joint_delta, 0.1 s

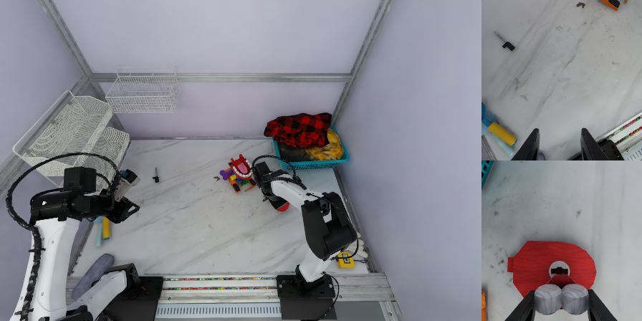R joints 24 97 63 -48 26 85, 321 -244 77, 27 -36 -89, -88 -47 -8, 48. L joints 10 56 70 -80 19 36, 205 283 251, 43 -25 -87, -50 -87 0, 39. Camera -105 -70 883, 62 -1 -79, -1 -100 1

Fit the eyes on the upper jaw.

R493513490530527505455 L500500500500500500499
